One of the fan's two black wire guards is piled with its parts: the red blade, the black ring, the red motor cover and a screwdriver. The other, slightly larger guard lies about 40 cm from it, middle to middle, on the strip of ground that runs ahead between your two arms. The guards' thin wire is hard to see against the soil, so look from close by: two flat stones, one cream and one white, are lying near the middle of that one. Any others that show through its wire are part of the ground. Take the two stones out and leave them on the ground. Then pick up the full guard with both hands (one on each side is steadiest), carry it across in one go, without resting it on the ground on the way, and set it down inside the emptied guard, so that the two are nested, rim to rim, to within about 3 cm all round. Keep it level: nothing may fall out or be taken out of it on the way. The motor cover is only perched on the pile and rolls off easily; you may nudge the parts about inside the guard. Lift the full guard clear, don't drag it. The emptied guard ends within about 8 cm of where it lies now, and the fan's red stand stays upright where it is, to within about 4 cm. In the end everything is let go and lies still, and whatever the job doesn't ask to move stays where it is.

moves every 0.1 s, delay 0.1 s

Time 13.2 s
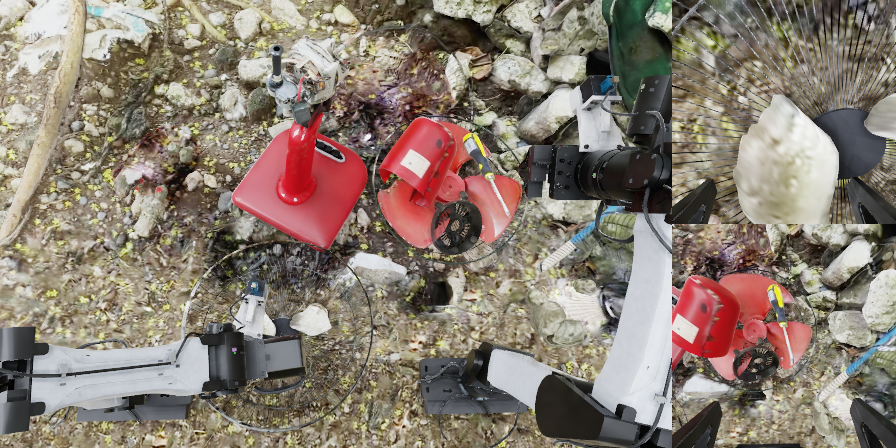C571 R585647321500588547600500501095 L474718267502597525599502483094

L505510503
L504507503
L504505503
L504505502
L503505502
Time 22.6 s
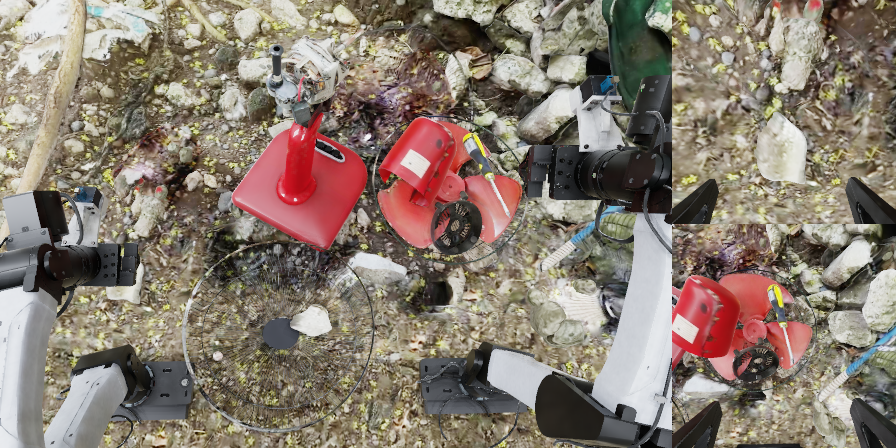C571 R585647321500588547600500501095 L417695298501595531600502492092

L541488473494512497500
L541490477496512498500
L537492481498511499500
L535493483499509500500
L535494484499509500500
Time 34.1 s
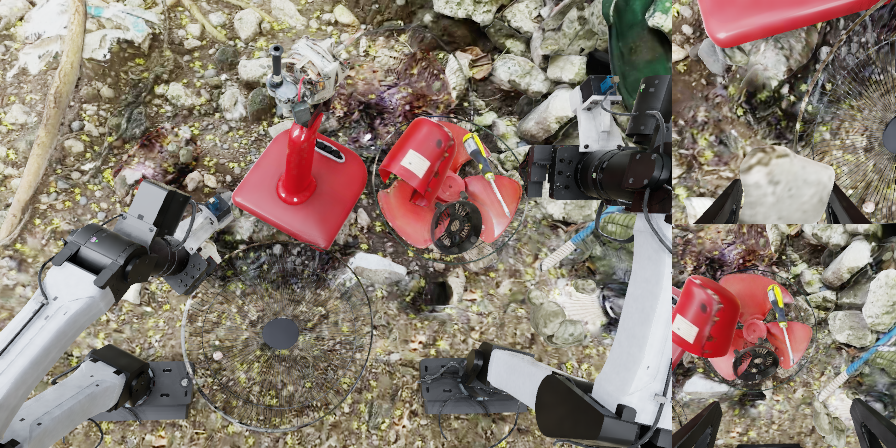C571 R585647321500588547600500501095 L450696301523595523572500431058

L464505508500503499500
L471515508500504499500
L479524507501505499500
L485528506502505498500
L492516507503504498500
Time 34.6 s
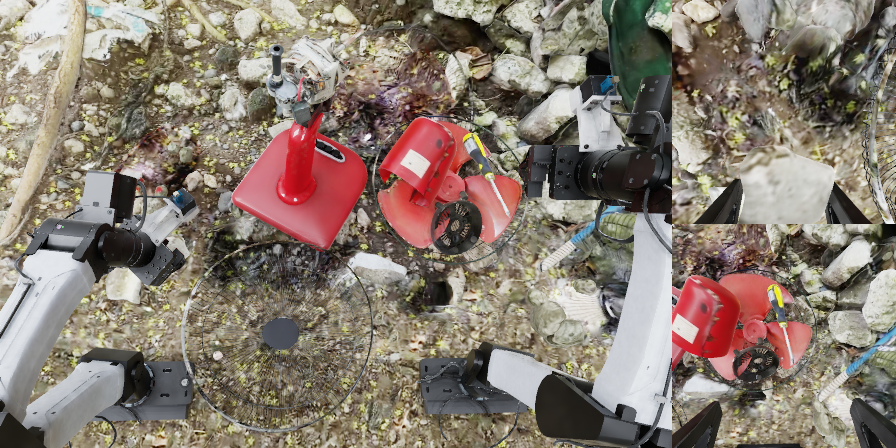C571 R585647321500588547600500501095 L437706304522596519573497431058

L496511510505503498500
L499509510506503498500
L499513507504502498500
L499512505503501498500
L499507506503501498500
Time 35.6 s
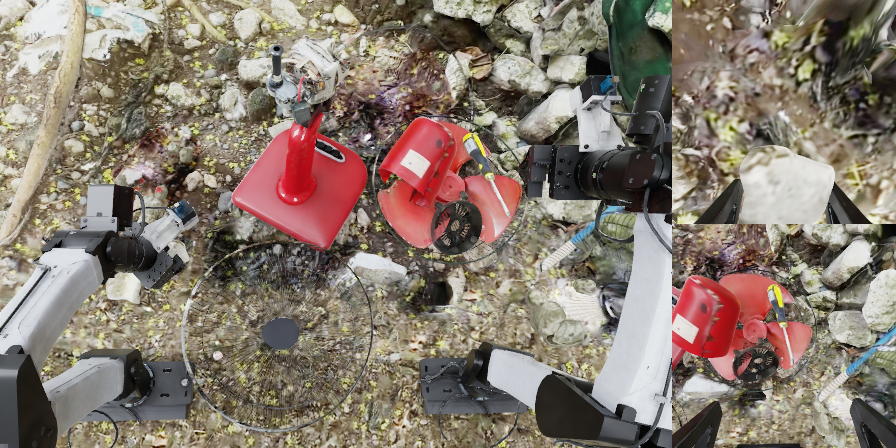C571 R585647321500588547600500501095 L434717306523595522571499429058

L500501503
L500499502
L501496502
L501495502
L501495501
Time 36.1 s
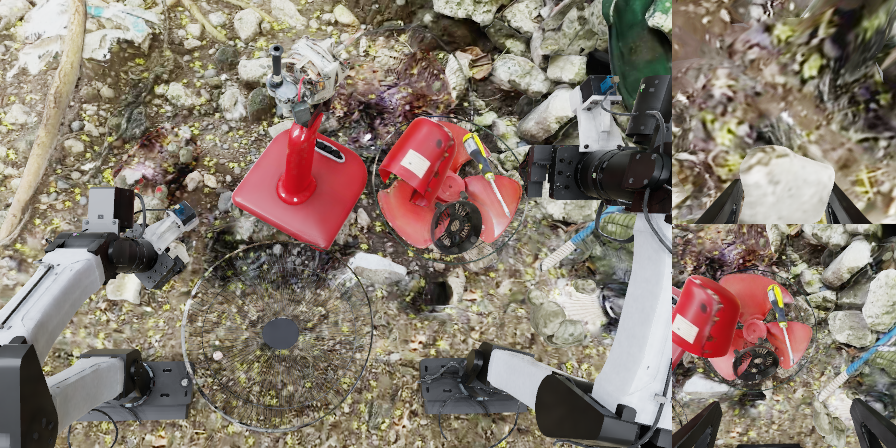C571 R585647321500588547600500501095 L434719306523595523570500429058

L501495500
L501495500
L501495500
L501495500
L502495500
L501495500
L501496500
L501496500
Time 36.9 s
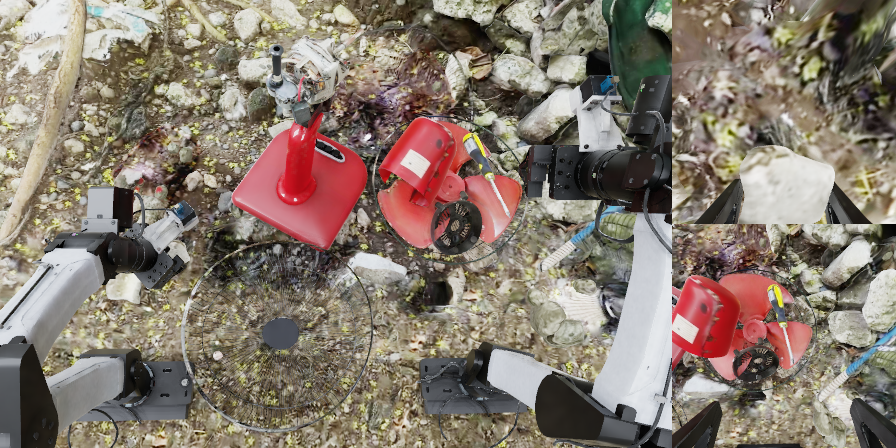C571 R585647321500588547600500501095 L434719307524594523571499429058

L501496500
L501496500
L501496500500500500520
L501496500500500500520
L501496500500500500513
L500496500
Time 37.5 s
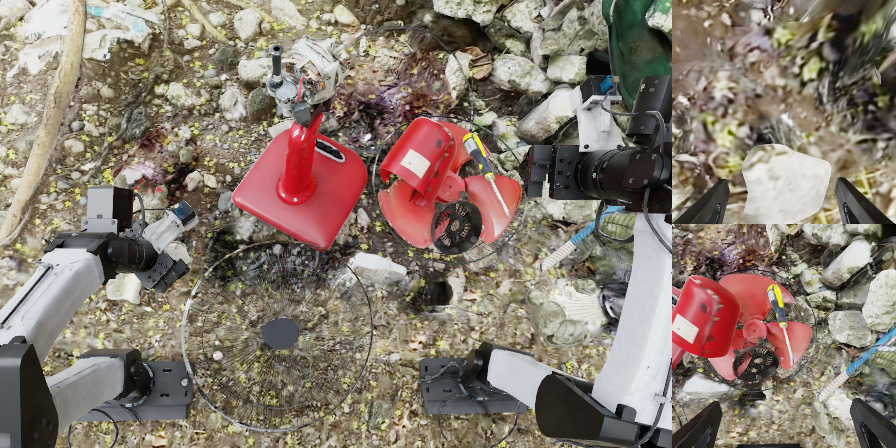C571 R585647321500588547600500501095 L434719306524594523571499429076

L501496500
L500496500
R500502502500499500500 L500489500
R500504504500497500500 L500482500
R500507509500495500494 L500467500
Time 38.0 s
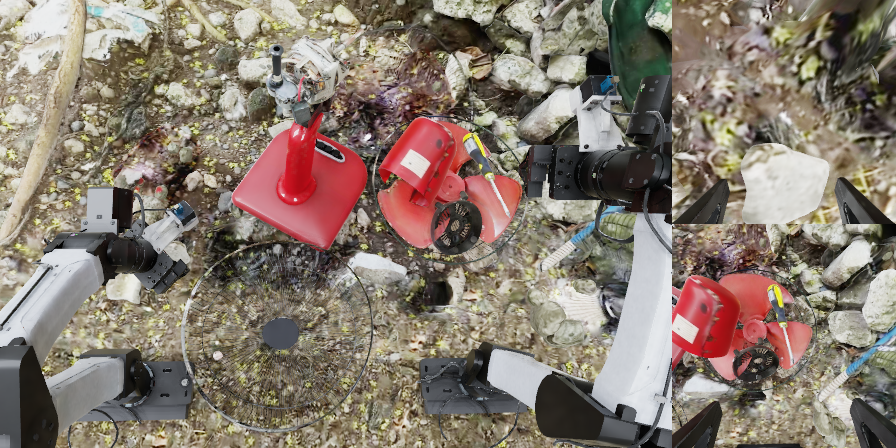C571 R585647322500588547600500502095 L434717306524594522571499429076

R499511513500492501494 L500458498
R499511513500493501500 L501463496
R498512514500491501494 L503463491
R498512516501490501494 L505464486495501500500
R498514518501488501500 L507458487496501500500
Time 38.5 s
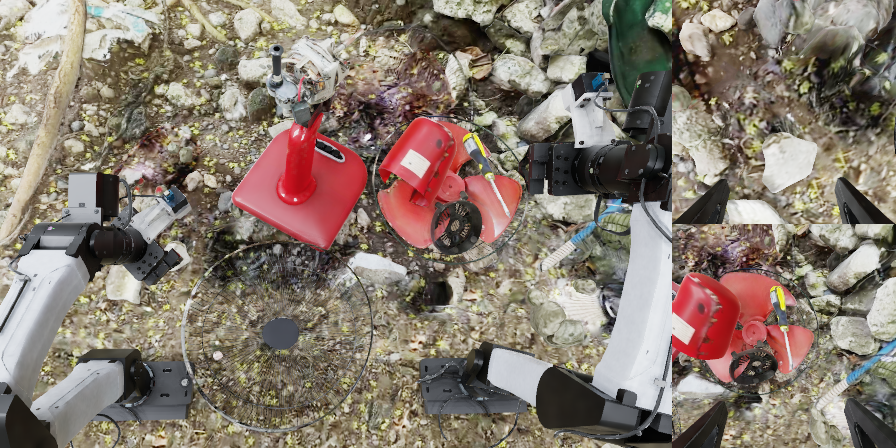C571 R585650325496589546600500509084 L434702307524594525570501429076

R498512514500490501500 L506468489497501500500
R497512516501489502493 L516474487497503499494
R497513517501488502493 L526480485496505499494
R497516519501487502500 L535475486498508499500
R496518521501486502493 L538478490500508499493
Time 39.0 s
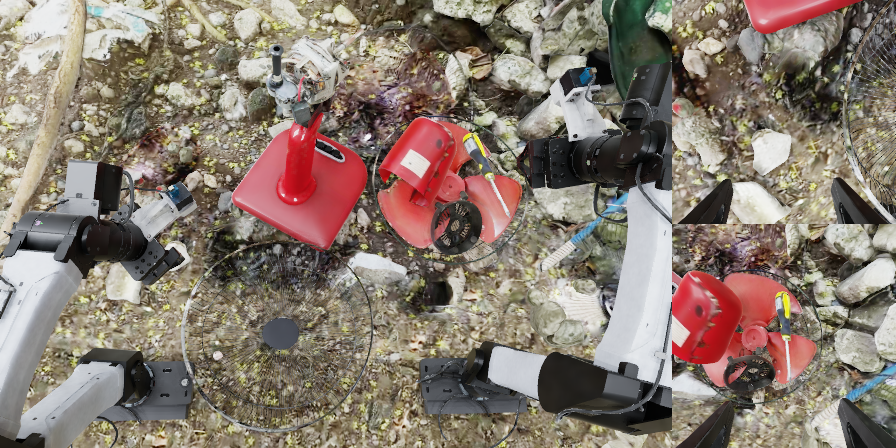C571 R586655331490589545598500521077 L443691304528593522563500422071

R496517521501486502493 L539485492501507500494
R496516521501485502500 L539493492500507500500
R496512515501488502500 L526496496
R496511515501488502493 L526496502502502501494
R496510516502488502493 L531495505504503500494
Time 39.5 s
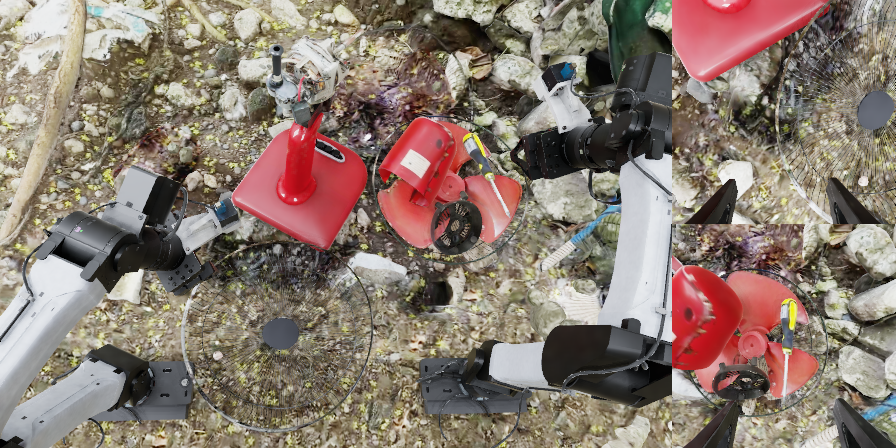C571 R585661337483589542594501534068 L457688299533593517551497414063

R496513518502487502500 L540495504505507500494
R497510515502490502500 L531494506505504500500
R497508516502489502493 L531494508505503499492
R497508517502488502493 L534494508506504499493
R497511520502487502500 L542494507506507499500
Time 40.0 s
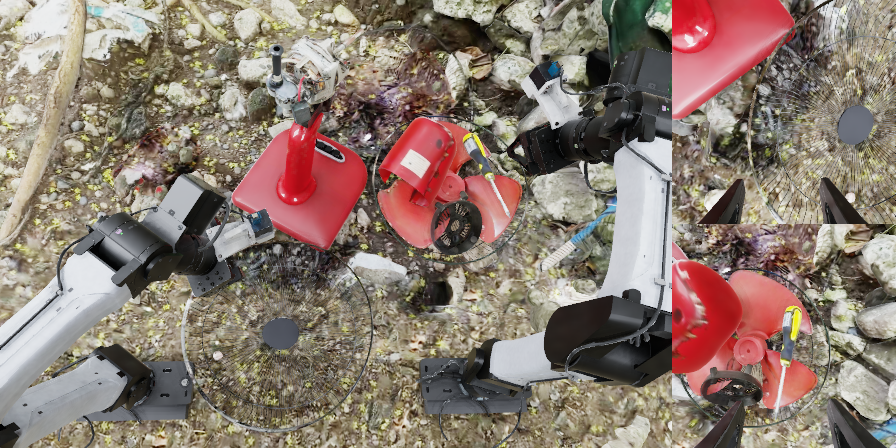C571 R585667343478589540589502545058 L471689296535593514540498408051

R497508515502489502500 L534494507506505499500
R496507515503489503493 L534494510506504498494
R496506516503488503493 L537495510506505498494
R497508520503487503500 L545495509506508498500
R497507515502489503500 L536495508505506498500
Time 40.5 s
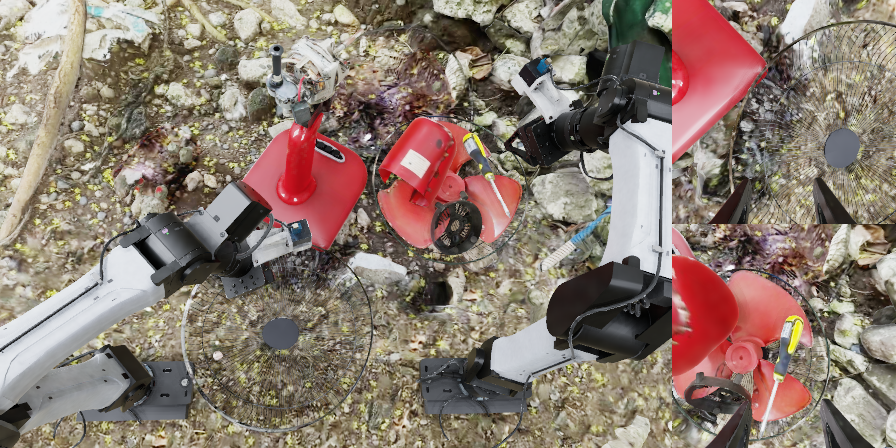C571 R585672349472589537583503556051 L486689295538592511527500404045

R496508514502489503493 L536495509506505497495
R496508514502488503493 L538495509506506497495
R496509518502487503500 L547497510506509497500
R496508514501490503500 L538497508505507498500
R495510512500489503493 L538497509505508497495
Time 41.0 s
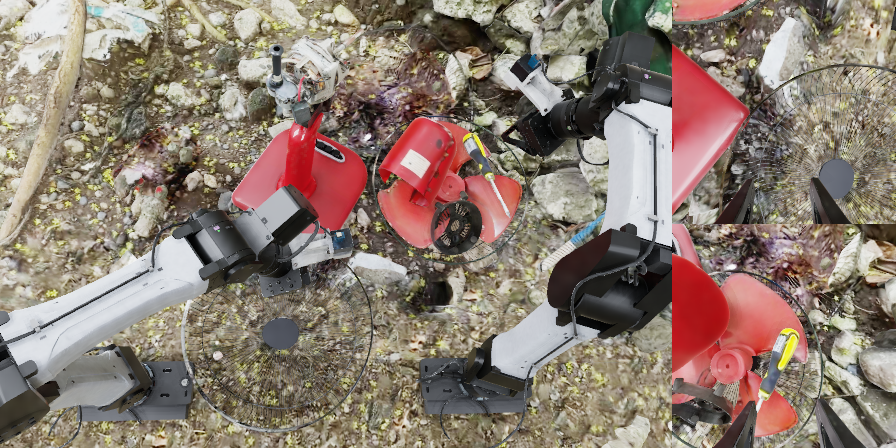C571 R586677355468588534575502566045 L500690295541591508516501401040

R495510512500488503493 L540497509505509497495
R495512515500487504500 L549498509506512497500
R494511510499490504500 L539499506505510497500
R493514509498489504493 L538500506504510497500
R493515511499488504493 L540499507504511497500
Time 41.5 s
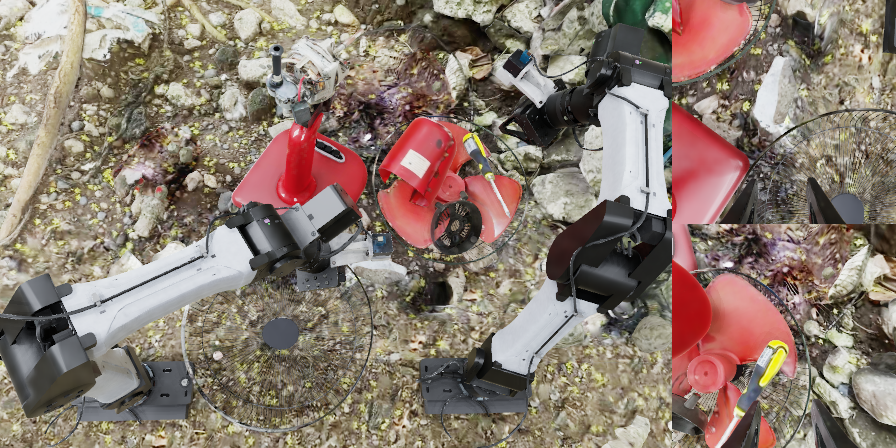C571 R586681361464588531568501574035 L513691296543590506505504400036

R493519516499487504500 L550499508504513496500
R493517510498490504500 L539501504503511497500
R493517508498491504500 L538503503503511497494
R492516508498492504500 L540502505503512497494
R492519512499492504500 L549502507504514497500
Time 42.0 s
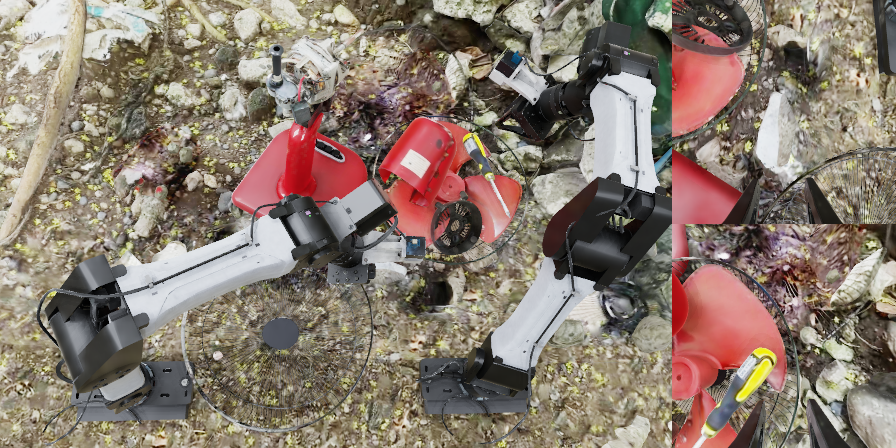C571 R588688367462588528560501580032 L528691299547588502492507401030

R491517508498493504500 L537504503503511498500
R490517505498494504495 L533509500502511500500
R490513505499495504495 L534511501501511500500
R491513507499496504500 L542511504502512499500
R492511507499497504500 L532512501501510500500
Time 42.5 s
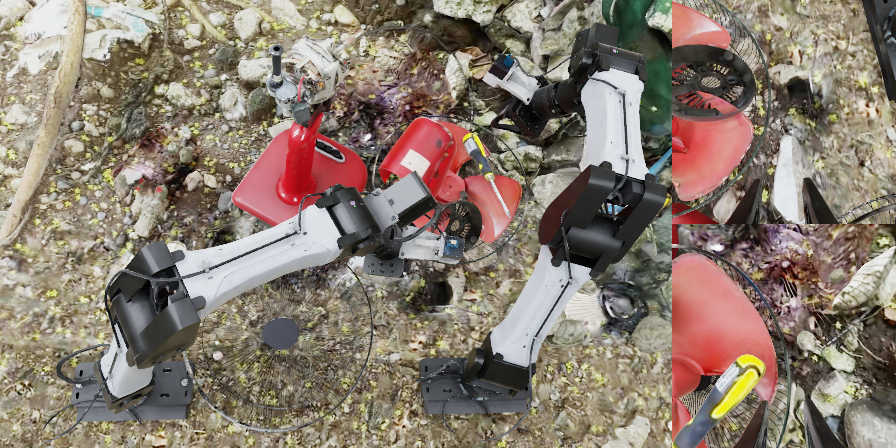C571 R587694370460588525556502583027 L545693301550586498479510403030

R492510505499497504500 L524515498500508501500
R491507503499497504500 L519515498500506501500
R491506502499497504500 L520515500500504501500
R491506502499498504500 L518516499500504501500
R491506501499498504500 L516515498500503501500
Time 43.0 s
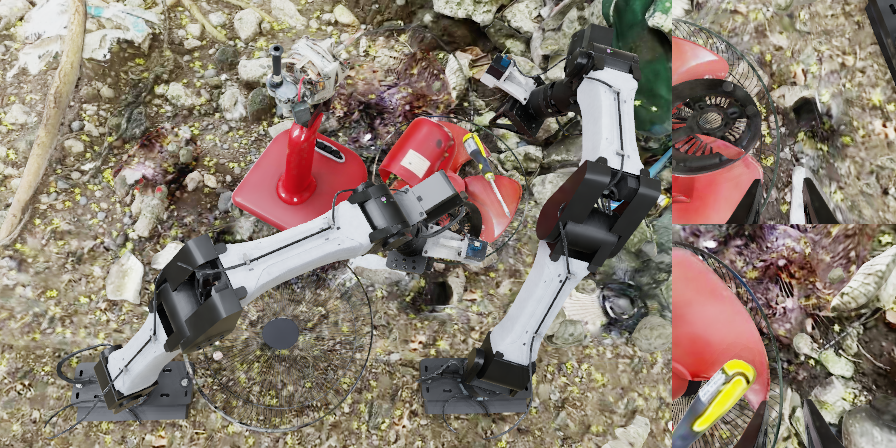C571 R588697372460588525555502583027 L553697302550586495472511405030

R491505501499498504500 L512512497500503501500
R491505499498498504500 L510511498
R491505498498498505500 L509511498
R491505498498498505500 L509512499
R491505498498498504500 L510513499
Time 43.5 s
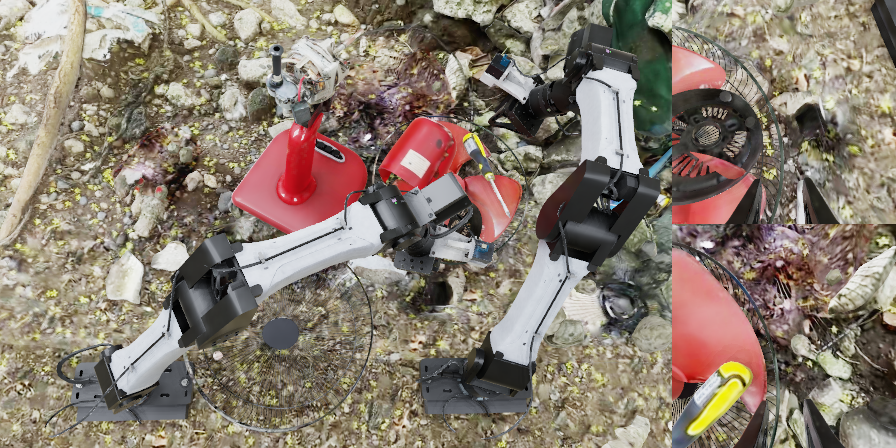C571 R588697373460588526555501583027 L555700302550586495471511405030

R491505498498498504500 L510513498
R491505497497498504500 L508510497
R491505497497498504500 L505508497
R491506497497498504500 L505506497
R491505497497498504500 L504505498
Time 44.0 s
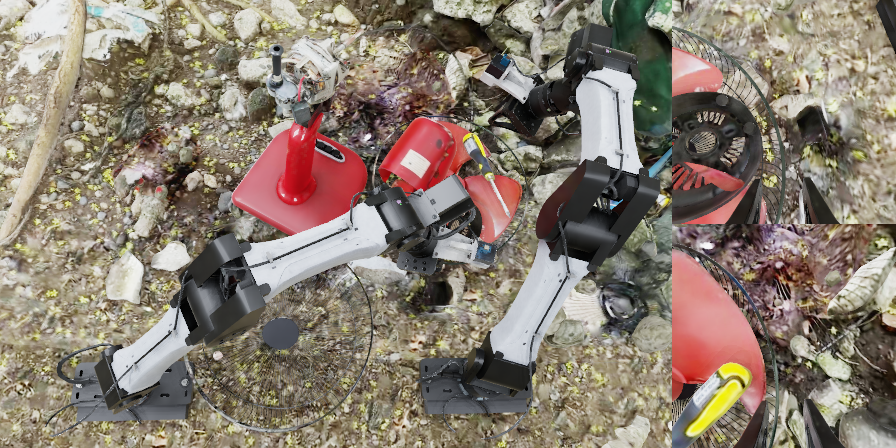C571 R588697373460588526555501583027 L557702302550586494470511405030

R491505497498498504500 L504505498
R491504497498498504500 L504505498
R491505497497498504500 L504505498
R491505496497498504500 L504505498
R491505496497498504500 L504506498
R491505496497498504500 L502505498
R491505496497498504500 L501503499
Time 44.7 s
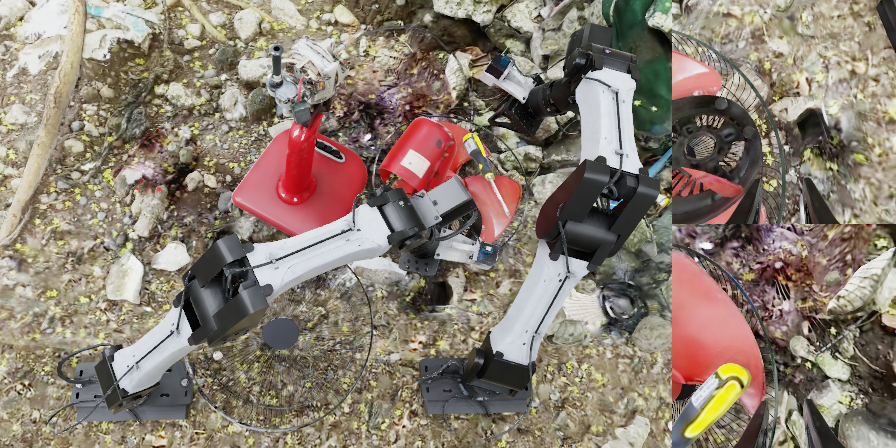C571 R588697373460588526555500583027 L558703302550587494470511405030

R491504496497498504500
R492504496497498504500
R494503497498499503500
R496500498
R497499498
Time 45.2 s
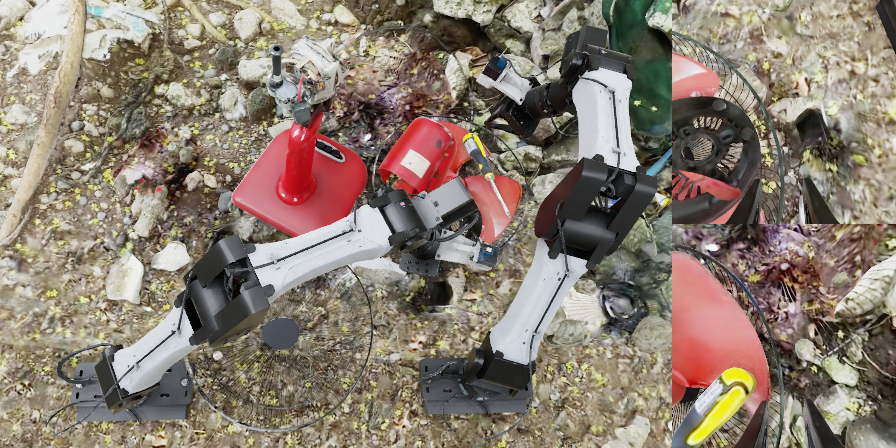C571 R586698373458587524554503584027 L558703302550587494470511405030

R497499498
R497500498
R497500498
R497500498
R497500498
R497500498
R498500498
R498500498
R499500498
R499500498
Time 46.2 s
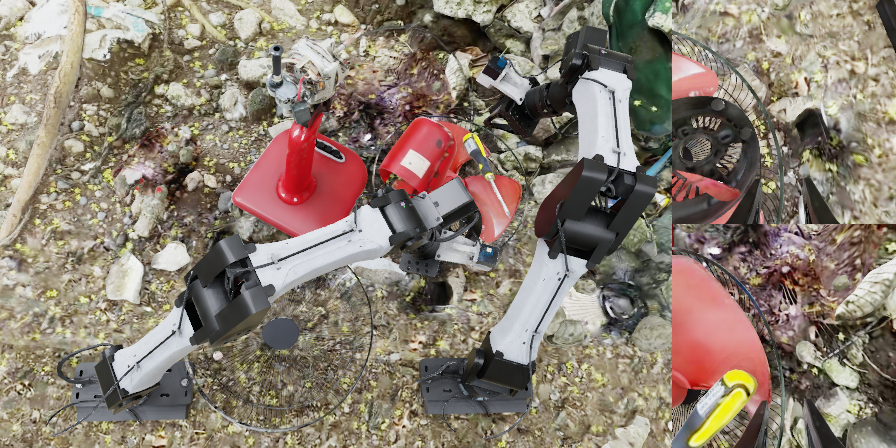C571 R586698373456587524554504584027 L558703302549587494470510405030

R499500498
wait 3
R500507498 L500506501500500500495
R501513498499501500500 L500511501500501500495
R502518498 L499516502
R503517500501502500500 L499519502
R504512503502503499500 L498520501
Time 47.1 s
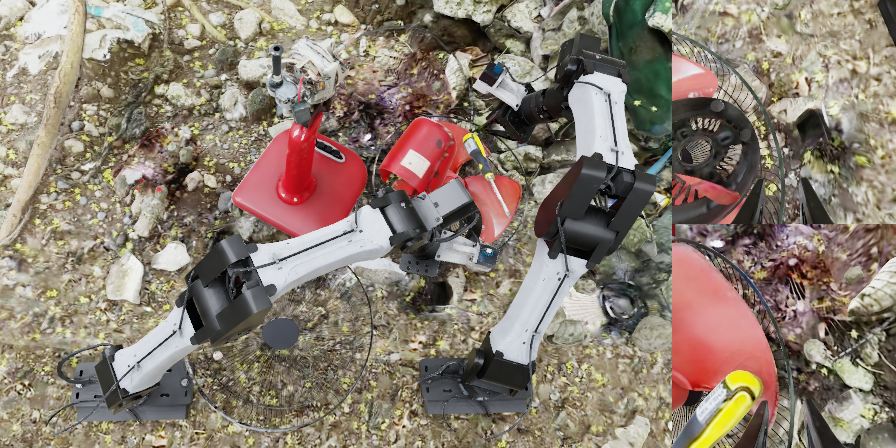C571 R585703371455587521554507584027 L558705302549587494469511406026

R505508504503503499500 L499518502
R506503505504503499500 L499515502
R506503504504503499500 L499514502500501500500
R506502504503503499500 L499514502
R505501504503503499500 L499515502
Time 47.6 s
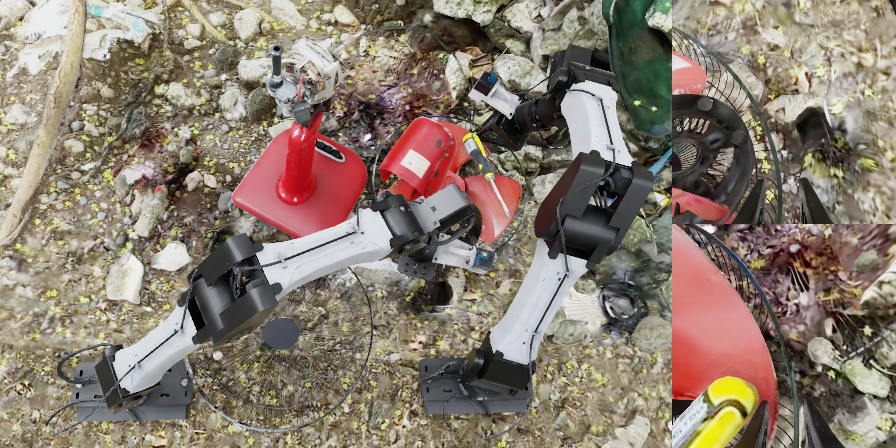C571 R585709370455587521554508584027 L558709302549587494468511406026

R505497505504503499500 L498514501
R505497503503503499500 L498510501
R505495503503502499500 L497508501
R505494502502502499500 L498507501
R505493502502502498500 L498507500
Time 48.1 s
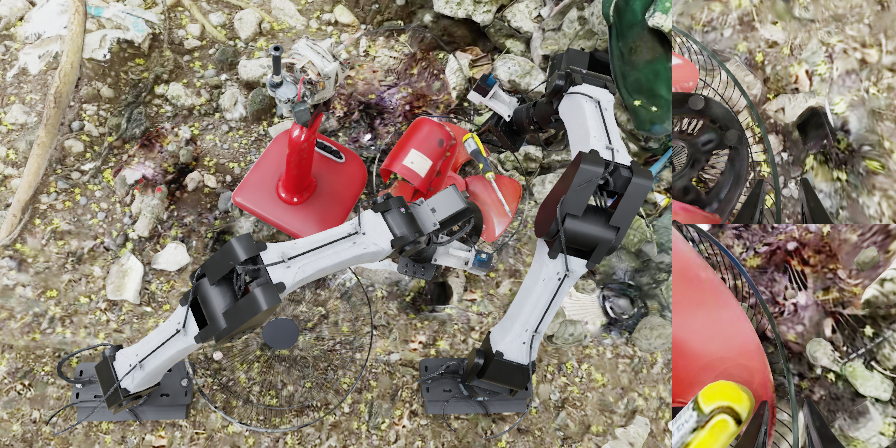C571 R585710371455587522555507583027 L559710302549587493467511406026

R505494502502502498500 L497507500
R506494502502502498500 L497507501
R507494502502502498500 L497507501
R506494502502502498500 L497507500
R506494502502502498500 L497507500
R506494502502502498500 L497507500
R506494502502502498500 L497507500
R506494502502502498500 L497507500
R506494502502502498500 L498505500
R505494501502502498500
R504495501
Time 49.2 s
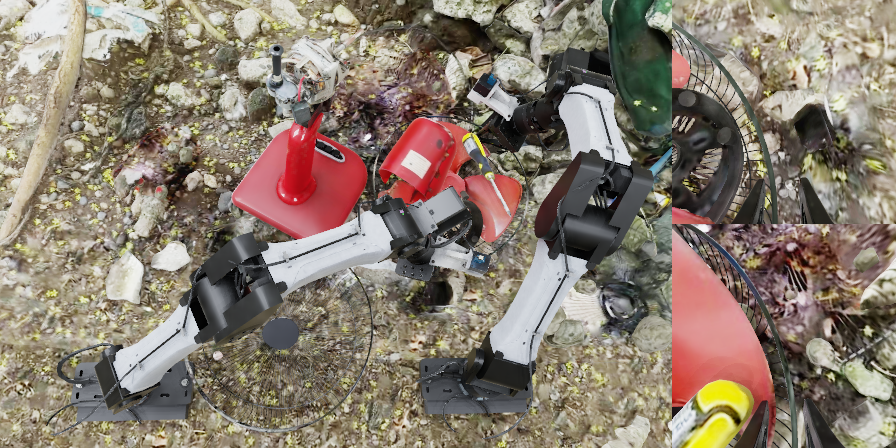C571 R585709371455586523555506583027 L558712302548587493467511406026

R504496500
R504495500
R504495500
R503495499
R503495500
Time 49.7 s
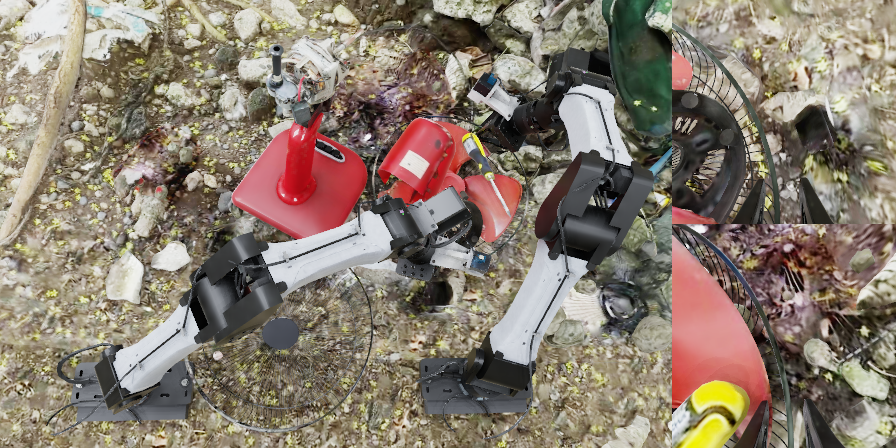C571 R585709372456586524556506583027 L558712302549587493467511406026

R503495500
R503496500
R503496500
R503496500
R503496500
R504493499501500499495 L500500502
R505492499501500499495 L500499503
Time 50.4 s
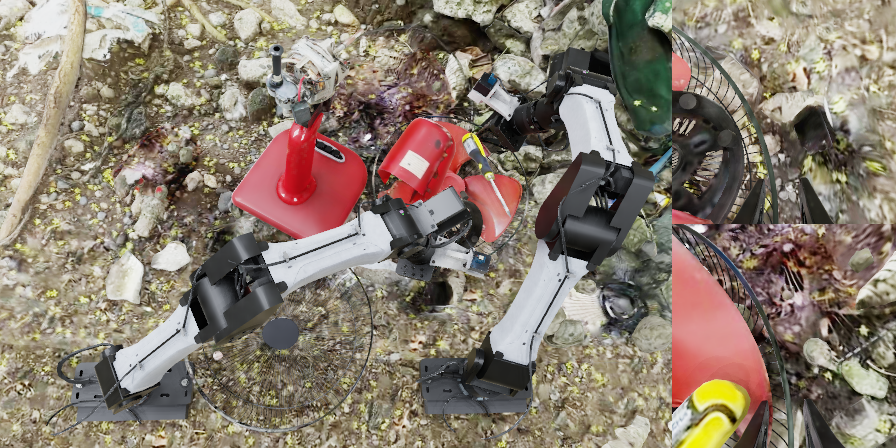C571 R585709371456587524556505583025 L558712302549587493467511406026

R504493499500500499493 L500499503500500500492
R503495498500500500495 L500499503500500500492
R501496499 L500499502500500500495
R501496500
R501496500
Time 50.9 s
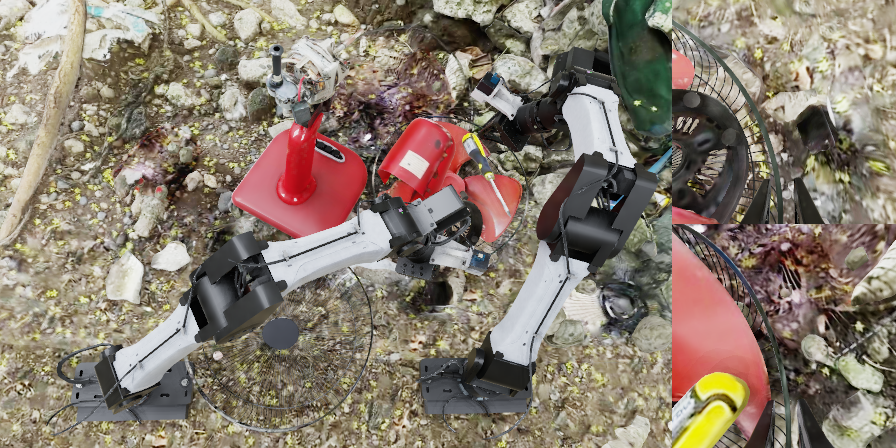C571 R586708371457587525557505582018 L558712302549587493467511406018

R500496500
R500496500500499500482 L500499500500500500482
R500496500500499500482 L500499500500500500482
R501496501501499499494 L499500497499501501492
R500496503 L500500497500501501493
R500496503 L501499496500501500493
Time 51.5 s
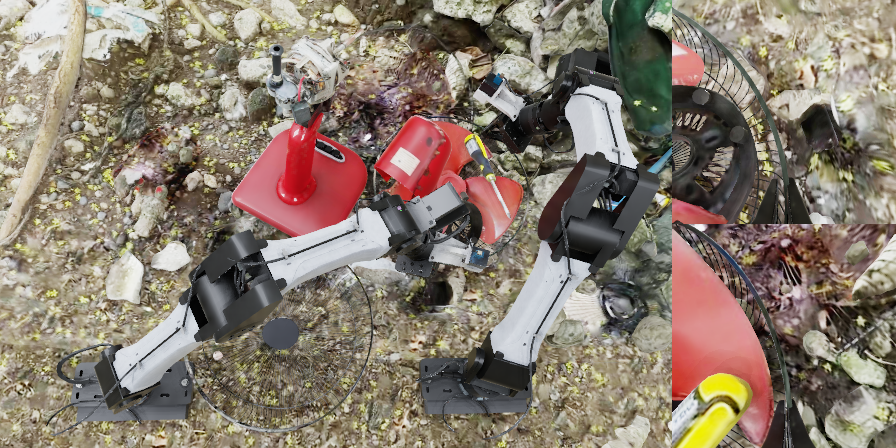C571 R587708370456587524558507581003 L558712304550587494469511406007

R500496503 L501500496
R499492503 L500496497
R499488503 L500492498
R499481503502499499498 L500484497
R499473503 L499476497500501501493
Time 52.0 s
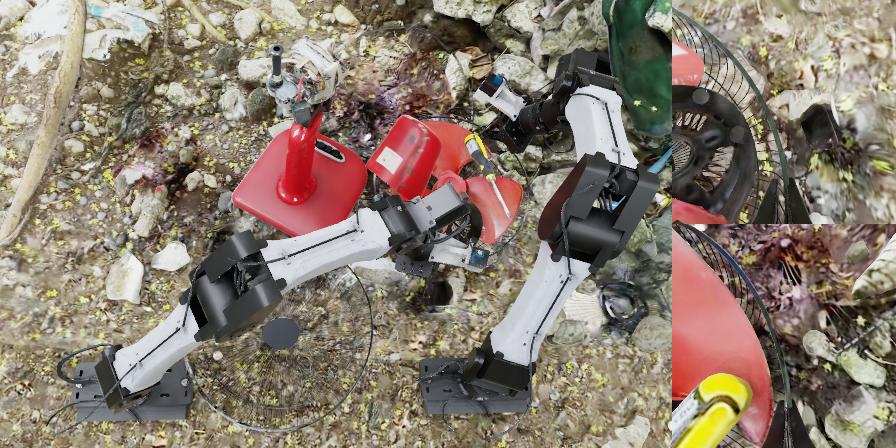C571 R587708370457587524558507581003 L558712304550587494469511406007

R496463503 L499464496
R493456503502497501498 L497457495499502502493
R488451498503497501498 L492453490
R483449493503497502498 L488451485
R474458481502497502498 L480459474499502503493
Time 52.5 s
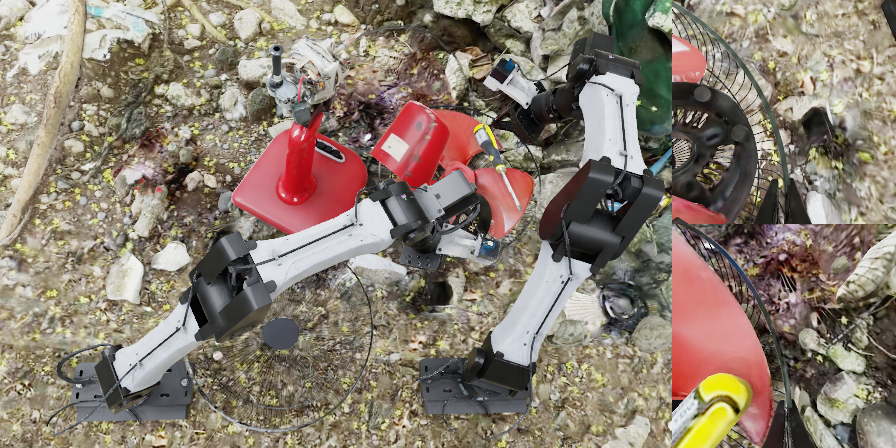C571 R588697370457587524559507580003 L558701304549587494469510405007

R467458473502496502498 L474456465
R468463476502496502498 L476462468
R465471474502496502498 L474470465
R464481472503496502498 L473481464
R470488478503496502498 L478489469
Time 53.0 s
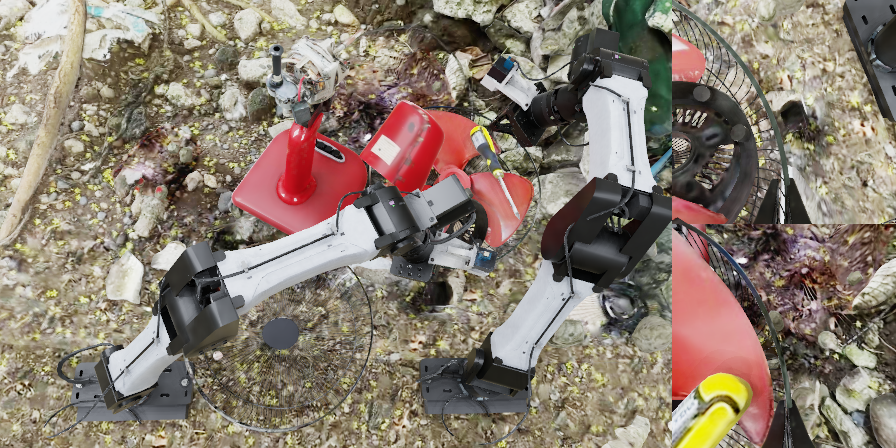C571 R581689360457587523560509579003 L550692295548588492468509406007

R468485477504496502498 L479485468
R467481478506496502498 L477486468501500501493
R471484482505496502498 L480488472
R468482479505496502498 L479484469
R466482478505496502498 L475487468
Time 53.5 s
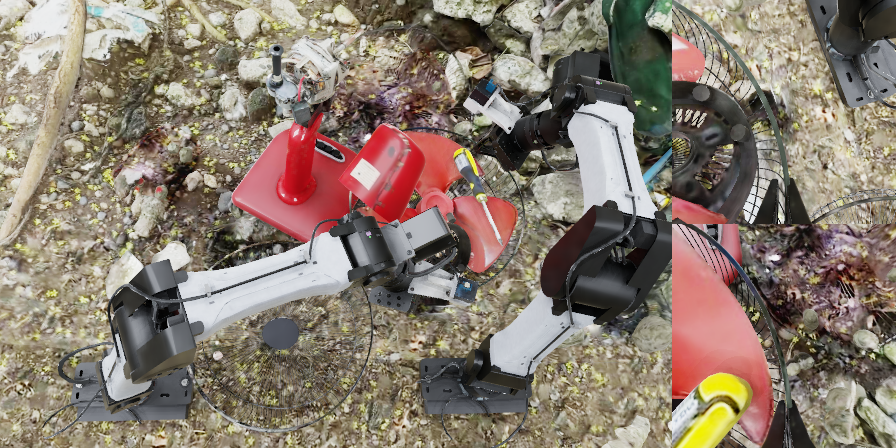C571 R573688350456587522560510580003 L542690285546588492468508406007

R470486481504496502498 L479489472
R468484479504496502498 L478486470
R467485477505496503498 L476487468
R472489481504497503498 L479490472
R468487479504497503498 L476488470500501500493
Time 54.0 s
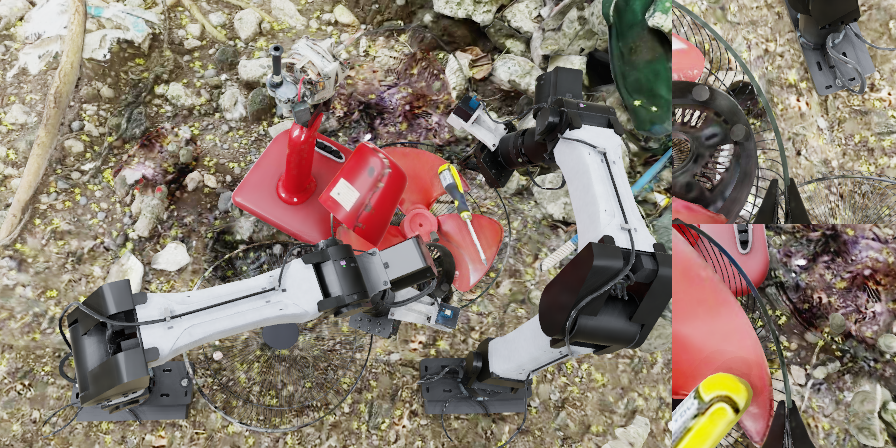C571 R563687340456587521559511580003 L533688274545589492469507405007

R466487479504497503498 L474489470
R470490483503497503498 L478490475
R468488481504497502498 L476489472
R466489479504497503498 L473490471501501500493
R470492483503497503498 L477492476
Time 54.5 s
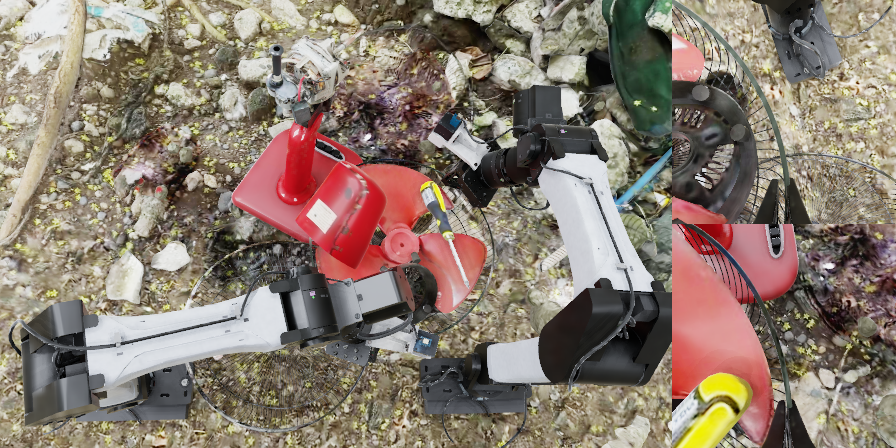C571 R554685331455587522559511580003 L524687265545589492469507405007

R467490483503497502498 L474491475
R464491483504497502498 L471492475
R469493486504497502498 L475494479
R467493484503498502498 L472493477500502500493
R465493484504498502498 L470494477
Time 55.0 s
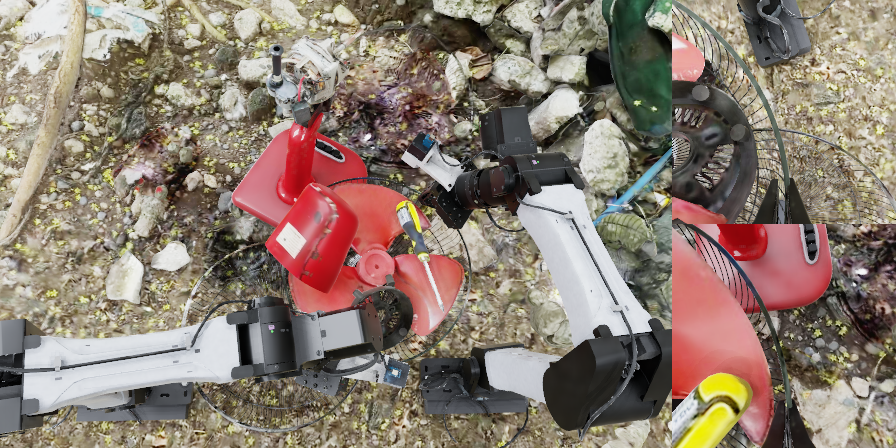C571 R545684323455587521559511580003 L514686257544589492469507405007

R469494488504498502498 L475495481
R466493487504498503498 L471494480
R463493487505498503498 L469495480
R468494491505498502498 L474497484
R464493490505498503498 L470496482
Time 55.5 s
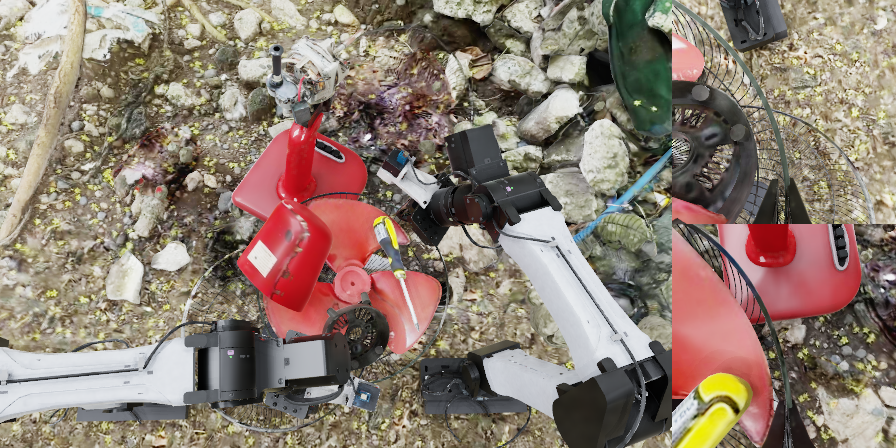C571 R533685315455587520559512580003 L503685249544589491469506405007

R462493490505498503498 L468496483
R467494493505498503498 L473497486
R464494492505498503498 L470496484
R461493491506498503498 L468497483502502500493
R466493494506498503498 L472497486502502500493
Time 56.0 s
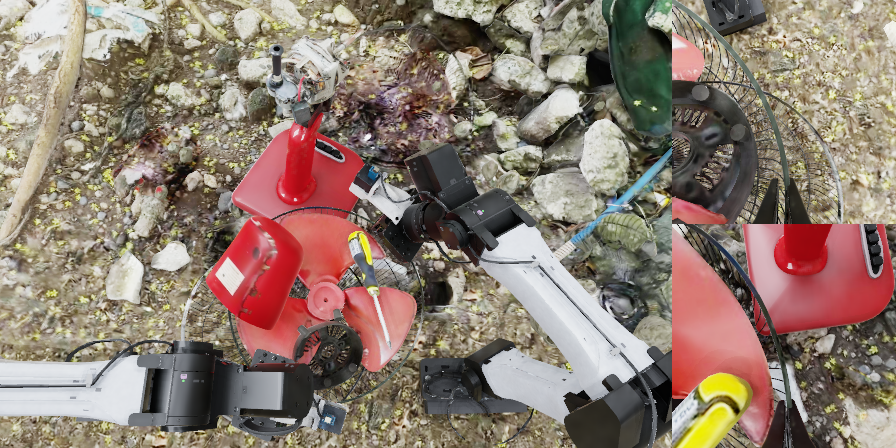C571 R523685309455587519558512580003 L493685243544589491469506405007

R464497493506498503498 L469500485
R464500493506498503498 L470504486503502500493
R467500495507498503498 L474505488503502500493
R471506498506498503498 L478509491
R475510502506497503498 L483513494
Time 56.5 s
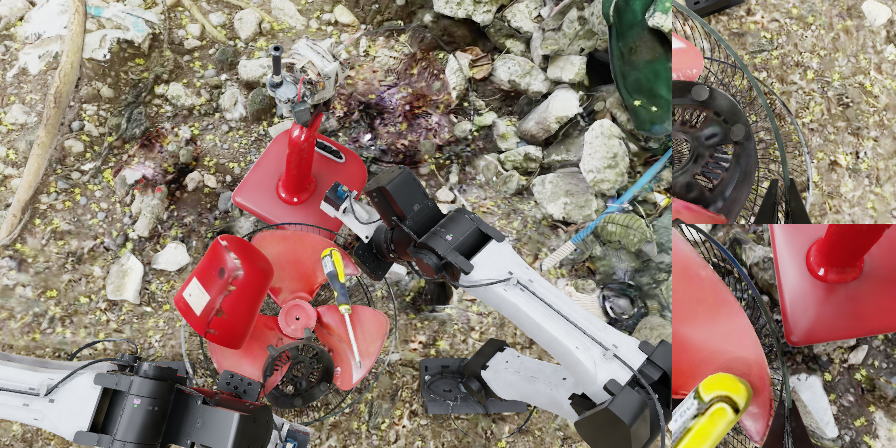C571 R513687303455587519559512580003 L483687237543590491468506405007

R476513503506497503498 L484515494
R479508505506497503498 L488510496
R481506506506497503498 L491508497
R483505507507496503498 L493508498
R483506507506496503498 L494509498
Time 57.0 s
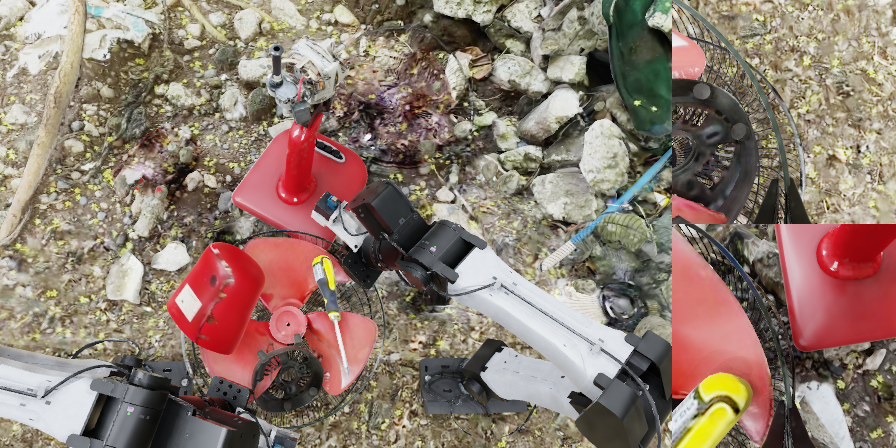C571 R511692302455587520560512579003 L480692236543590493469508405007

R484506507506496503498 L495508497
R484503507506496503498 L495505497
R484503507506496503498 L495505497
R484504507506496503498 L495505497
R484504507506496503498 L496506498
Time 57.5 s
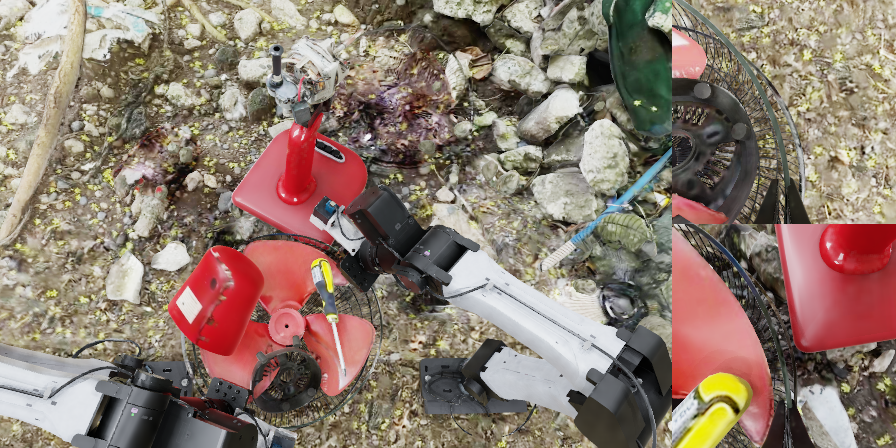C571 R510696301456587520560512579003 L479696236543590493469508405007

R485501507506496503498 L496503498
R485498507506496503498 L497500498
R485497507506496503498 L496498498
R485496507506496503498 L496498498
R485496508506496503498 L496498498
R485496507506496503498 L497498498
R485496507506496503498 L497498498
R485496508506495503498 L497498498
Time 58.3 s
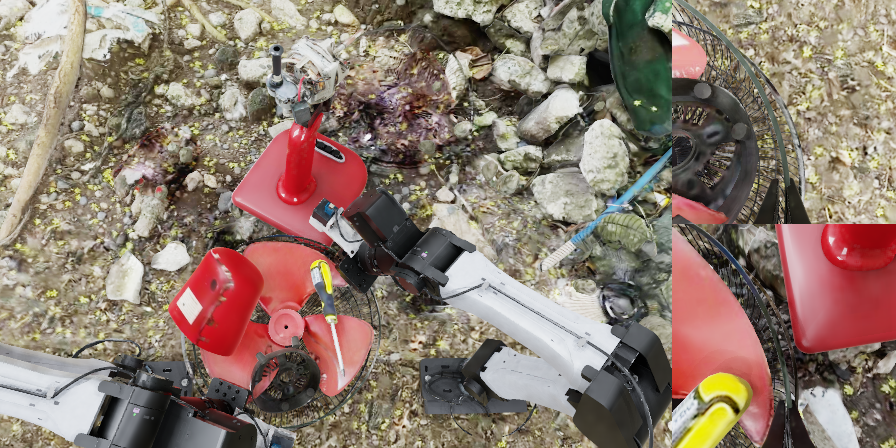C571 R510697301456587520560512579003 L479697236543590493469508405006

R485496508506495503498 L497498498
R485496508506495503498 L497498498
R485496508507495503498 L497498498
R485496508507495503498 L498498498
R485495508507495503498 L498498498
R486495508507495503498 L498498498
R486495508507495503498 L498498498
R486495508507495503498 L498498498
R486495508507495503498 L499498498
R486495508507495503498 L499498498
R486495508507495503498 L499498498
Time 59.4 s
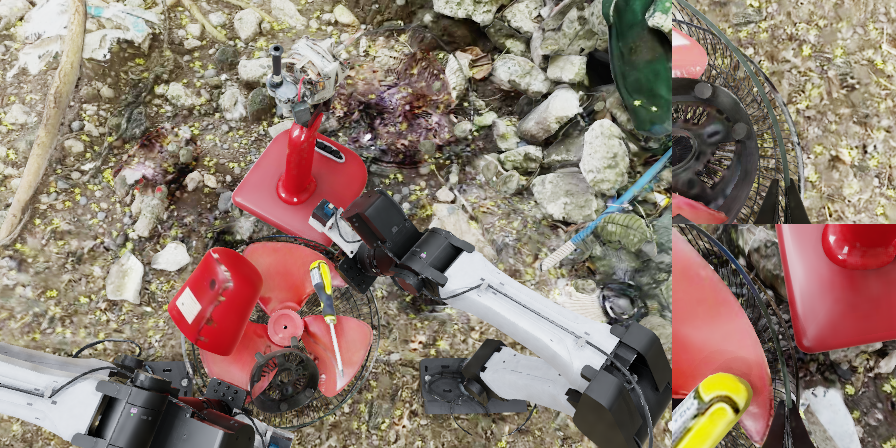C571 R510697301456587520560513579003 L478697236543590494469508405006

R487495508507495503498 L500498498
R488495507506495503498 L501497498
R489495507506495503498 L502497497
R490495506506495503498 L502496497
R490495506506495502498 L502496497498502498494
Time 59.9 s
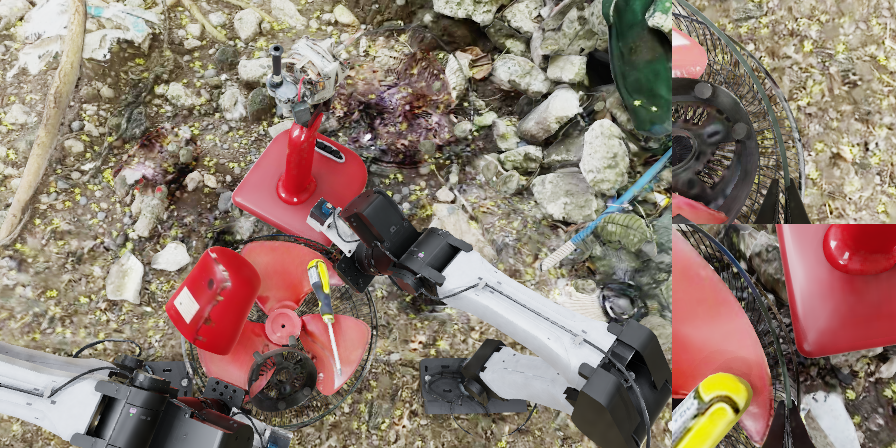C571 R509697301455587521560512579003 L477697236542591494469509405006

R490495506506495502498 L502496496498502498494
R490495506506495502498 L502496496498502498494
R491495506506495502498 L503496496498502498494
R491495506506495502498 L503496496498502498494
R491495506506495502498 L503496496498502498494
R491495506506495502498 L503496496498502498494
R491495506506495502498 L503496496498502498494
R491495506505496502498 L503496496498502498494
R492494505505496502498 L503496496498502498494
R493494505505496502498 L504496496499502497494
R494494504505496502498 L504496496499502497494
